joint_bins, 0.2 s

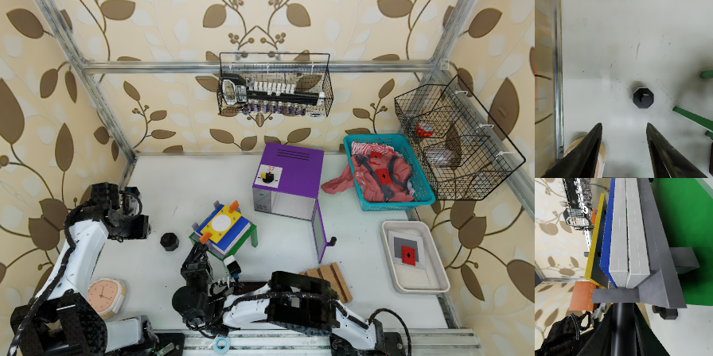R joints 82 129 76 50 78 89, 225 162 164, 100 10 -2, -1 -4 -100, 20. L joints 14 75 60 -54 6 11, 294 361 147, 38 0 -92, 2 -100 1, 55. Camera -123 -40 907, 63 1 -78, 0 -100 -1

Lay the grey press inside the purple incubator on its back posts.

128 128 128 128 128 128 0 128 128 128 128 128 128 152
